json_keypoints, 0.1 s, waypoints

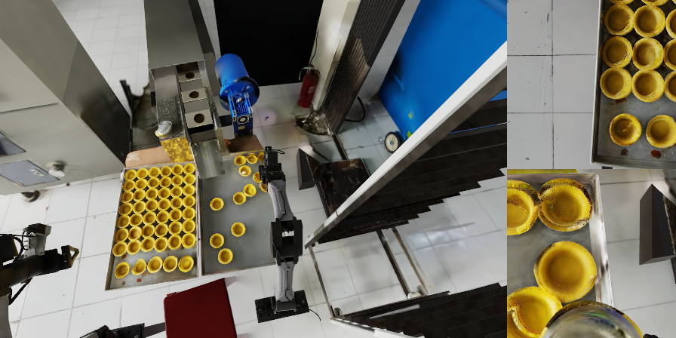R 566 -391 119, 61 -15 -78, -11 -99 10, 56. L 275 378 294, 44 2 -90, 3 -100 -1, 92. Camera 45 -217 1062, 49 -9 -87, -18 -98 0
{"right": {"points": [492.3, -373.1, 212.4, 570.0, -352.9, 115.5, 562.0, -428.3, 123.3]}, "left": {"points": [222.0, 375.4, 401.4, 276.8, 321.9, 293.4, 273.0, 433.8, 294.1]}}

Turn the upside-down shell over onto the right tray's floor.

{"right": {"points": [486.9, -372.3, 227.2, 568.1, -353.5, 133.2, 559.6, -426.9, 140.5]}, "left": {"points": [221.8, 375.3, 401.6, 276.6, 321.7, 293.6, 273.0, 433.6, 294.3]}}
